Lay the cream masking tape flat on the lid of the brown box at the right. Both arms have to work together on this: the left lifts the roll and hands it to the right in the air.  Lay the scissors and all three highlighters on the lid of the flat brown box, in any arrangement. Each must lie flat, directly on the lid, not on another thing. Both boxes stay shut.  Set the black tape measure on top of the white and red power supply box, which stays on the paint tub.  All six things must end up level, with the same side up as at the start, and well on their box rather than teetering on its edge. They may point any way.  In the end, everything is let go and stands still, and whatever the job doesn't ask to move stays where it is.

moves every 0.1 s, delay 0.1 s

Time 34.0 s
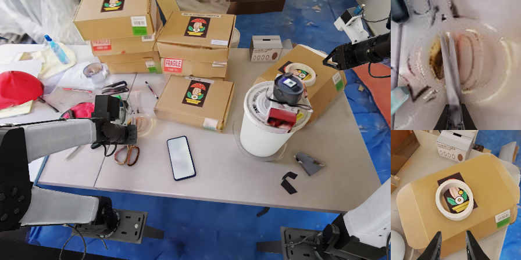C559 R600605374479576562595501531032 L432654338501591542600500496015

R500503501 L500502498
R500503501 L500502498
R500503501 L500502498
R500504501 L500502498
R500505500 L500502498
R500506500 L500502498
R500506500 L500502498
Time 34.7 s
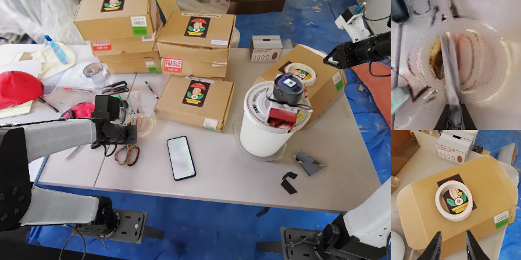C559 R600604374479575562595500531032 L432654338501591542600500496015

R500505499 L500502498
R500503499 L500502498
L500502498
L500502498
L500502498
L500491498
L500480498
L501461499499502500500
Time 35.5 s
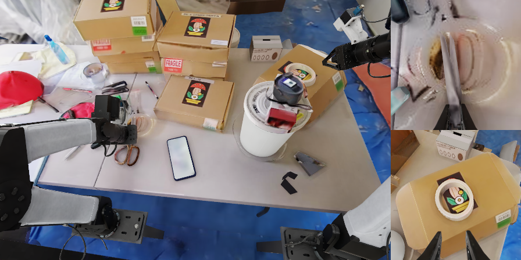C559 R600605374479576561595501531032 L432654337501591541600500496015

L503441503500505500500
L517423516503517499500
L529419520502528499500
L549438525500541500500
L564458528497549501500
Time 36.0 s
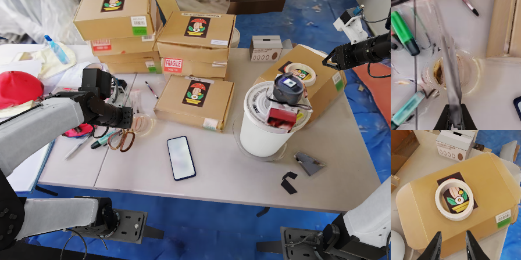C559 R600605374479576561595501531032 L437632344508590544598501480015

L573483530495554501500
L575491533497556501500
L574489535500555499500
L574485537502554498500
L569485534502548498500
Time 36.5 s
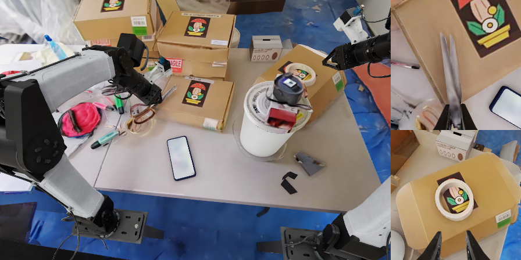C559 R600605374479576561595501531032 L467629363532592523560499420015

L563488528501542498500
L553495518500531498500
L544501513498521498500
L531506505497512499500
L521509502498507499500
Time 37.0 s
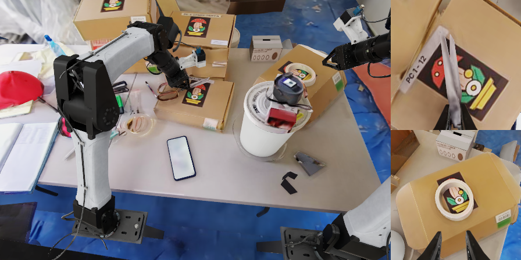C559 R600605374479576561595501531032 L489632376540591511527500404015

L511506498499504499500
L507502498
L505499499
L505500499
L505496500
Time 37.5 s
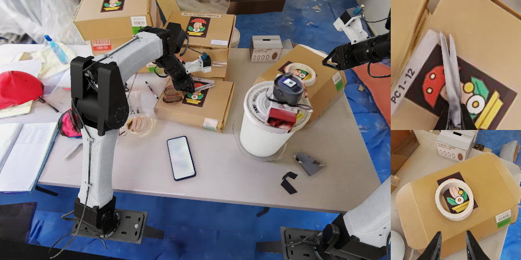C559 R600605374479576561595501531032 L490636375539592508524498403015

L505494500
L505493500
L505493499
L504493499
L504493499
L504493499
L504493499
L504494500
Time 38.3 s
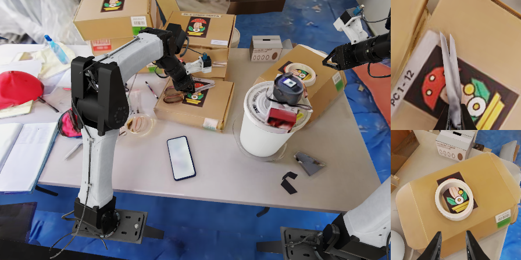C559 R600605374479576561595501531032 L491637375540591508524498403015

L502494500
L500494501
L500494501
L500495502
L500495502
L499495501
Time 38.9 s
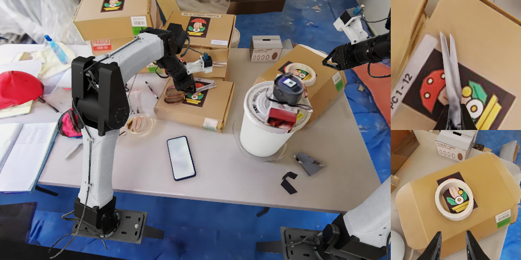C559 R600605374479576561595501531032 L492636375541591508523498403015

L499497500
L499498499
L499498500
L499498500
L499498500
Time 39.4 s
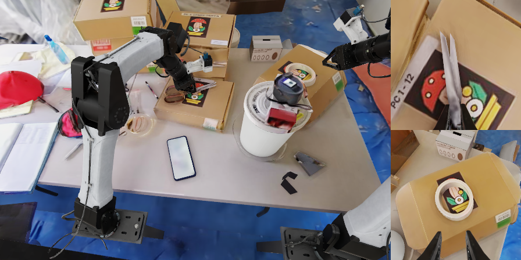C559 R600605374479576561595501531032 L492636375541591508523498403015

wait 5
L500499500500500500515
L500499500500500500515
L500499500500500500510
hold
hold
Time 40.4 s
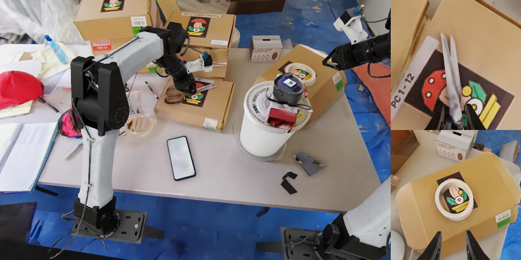C559 R600605374479576561595501531032 L491635375541591508523498403029

hold
L500487500
L500474500
L485464493500499499500
L469464483498498500500
L446479468496494501500
L430490463496490501500
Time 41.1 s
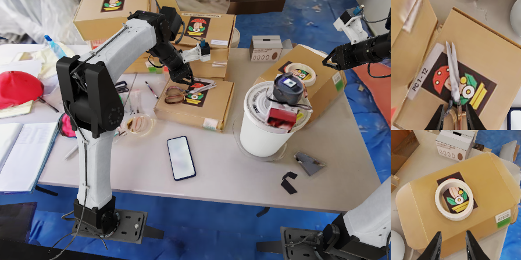C559 R600605374479576561595501531032 L488622374542590511524501403029

L424503460497487500500
L427506468500487499500
L430511472501486498507
L431513473502486498507
L432518471502486498507
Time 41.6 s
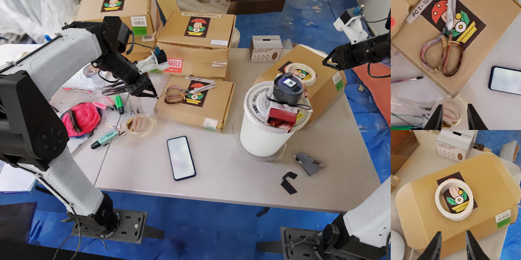C559 R600605374479576561595501531032 L453619355539590517545498411035

L432521470502486498500
L435526471502487498506
L436531472502489498500
L443534474501492498500
L448536476501494498500
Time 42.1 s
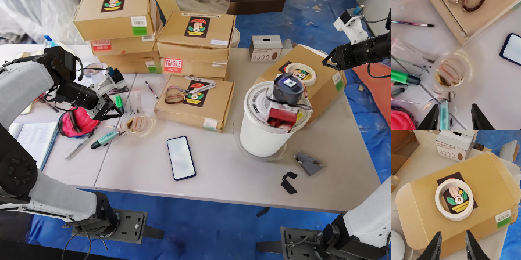C559 R600605374479576561595501531032 L424626342535589528564498423042

L456533479502498498500
L462531480
L469528483501503499500
L475528485500504498500
L484528486498504497500
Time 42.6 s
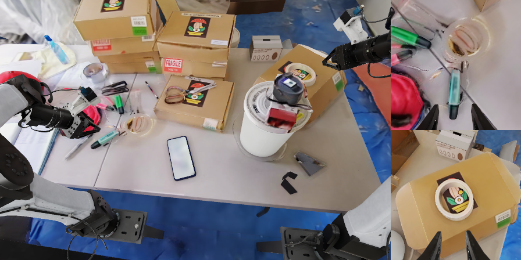C559 R600605374479576561595501531032 L408633335533589533568502427042

L489526487497503496500
L497521490497503496500
L502518493497502496500
L505516494497502496500
L505516494496501495500
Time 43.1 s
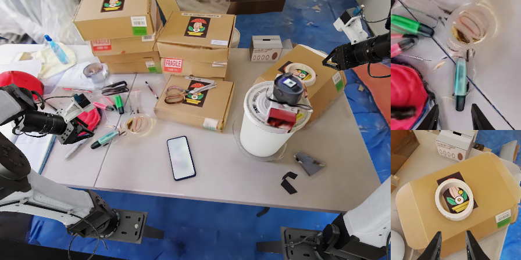C559 R600605374479576561595501531032 L402636333532588534566504425042

L505516494496500495500
L505515494495500495500
L504513494496500496500
L503507497498500497500
L501503498
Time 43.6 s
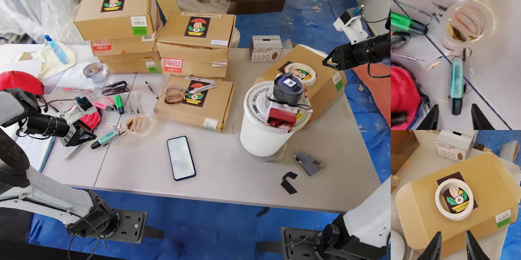C559 R600605374479576561595501531032 L403639332536588531566500425042

hold
hold
hold
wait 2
L504509503
L509519507499502500500
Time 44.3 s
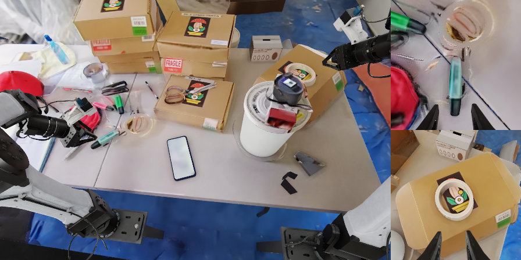C559 R600605374479576561595501531032 L403640332537588531566499425042

L509528508
L507531510500502501500
L502526508
L499520508502499503500
L497513508503499503500
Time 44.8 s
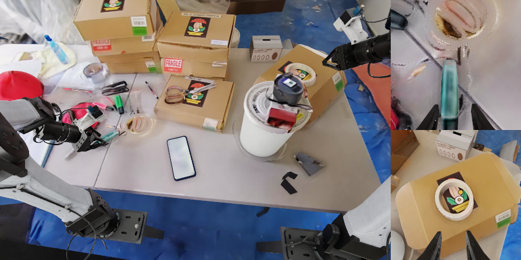C559 R600605374479576561595501531032 L407651332539588528564496423042

L497509507502499502500
L498507505
L499505504
L500503503
L500502502
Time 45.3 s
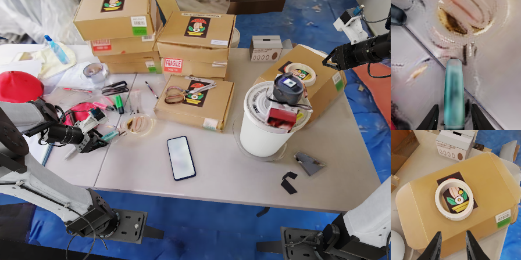C559 R600605374479576561595501531032 L406654333538588530564499423042

L501501502
hold
hold
L501501500499499500494
L500501500499500501494
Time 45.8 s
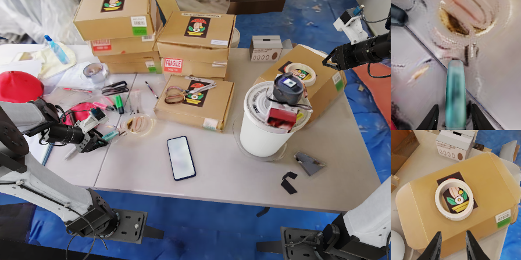C559 R600605374479576561595501531032 L406654334537588530564499423040

L500501499499500501489
L500501500500500501489
L499501500500500501489
L498500499500500501489
L499500499499500501489
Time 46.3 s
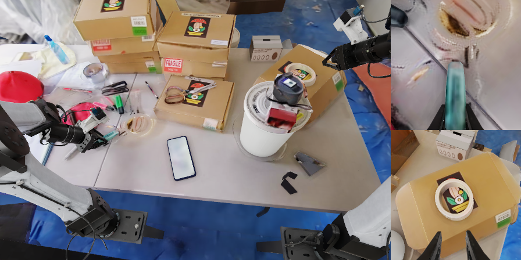C559 R600605374479576561595501531032 L406654334537588530564499423025

L499500499499500501489
L499500499499500501494
L499500499499500501494
L499500499499500501494
L499500499499500501504
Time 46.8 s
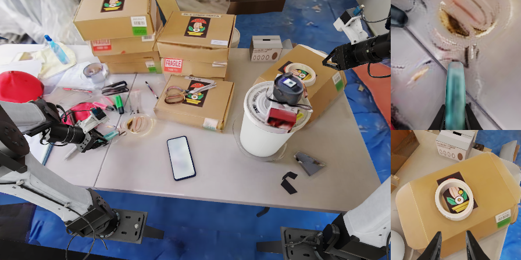C559 R600605374479576561595501531032 L406654334537588530564499423024

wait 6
L499489499
L499478499
L501457499
L504438502
L523426504503497499500
L542425502502494498500
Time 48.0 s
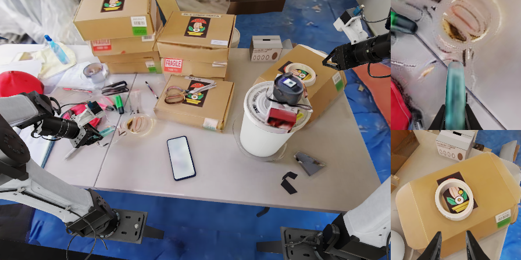C559 R600605374479576561595501531032 L406644335535589529564500423024

L568445498500490496500
L579462499499486496500
L584482501498481496500
L582494504498477496500
L577496515500472497500
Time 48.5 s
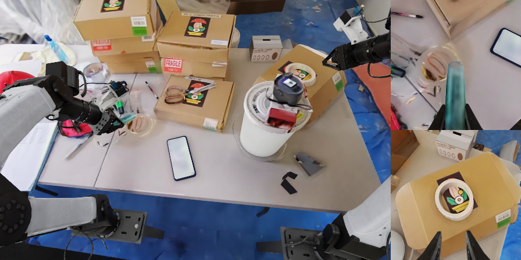C559 R600605374479576561595501531032 L441627332533590528567499426024

L574493526503470497500
L572490538505468497500
L572489547506468497500
L573485558508469496500
L574482562510470496500
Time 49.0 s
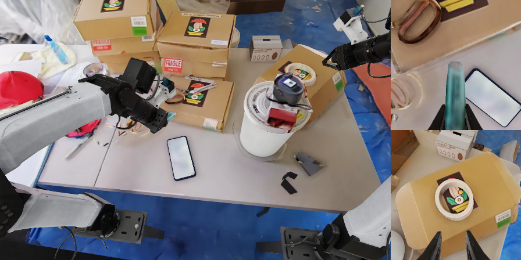C559 R600605374479576561595501531032 L470630337523593530581499441024

L573482562510473495500
L572484560509475495500
L565488553507479496500
L559492547504482497500
L548499538503488499500
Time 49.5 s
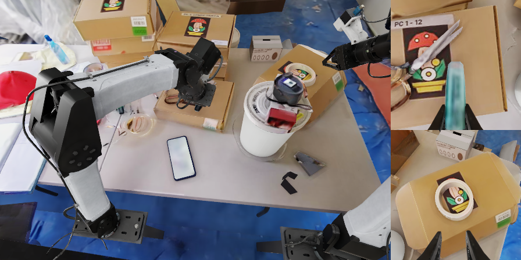C559 R600605374479576561595501531032 L505627360516590542593500464024

L540505531502492500500
L526512521501494500500
L518516516501496500500
L509514511501497500500
L505510510503498499500
